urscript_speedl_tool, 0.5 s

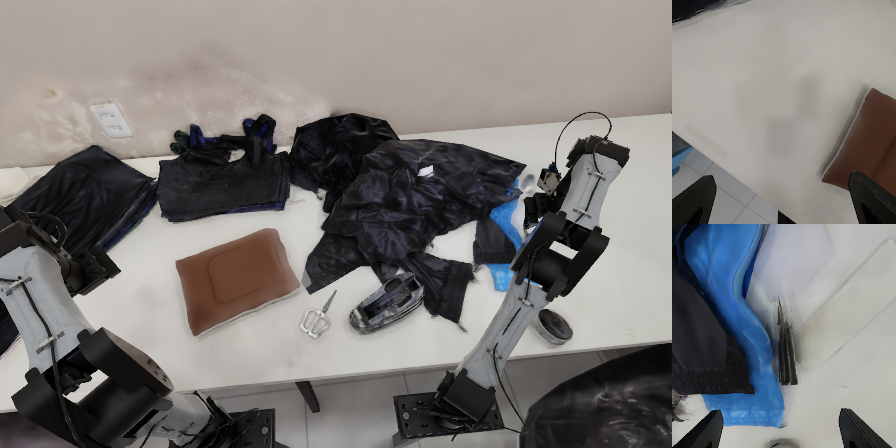R 488 731 492, 3 100 3, 100 -3 -9, 79. L -494 625 291, -23 95 22, 69 0 72, 89. Camera 837, -2 82 57, 100 3 0

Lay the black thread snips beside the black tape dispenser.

speedl(in_tool([0.001, 0.011, 0.033, 0.00, -0.01, 0.00]), a=5) # right
rq_move(34) # right
speedl(in_tool([0.000, 0.000, 0.000, 0.00, 0.00, 0.00]), a=5) # left
rq_move(7) # left
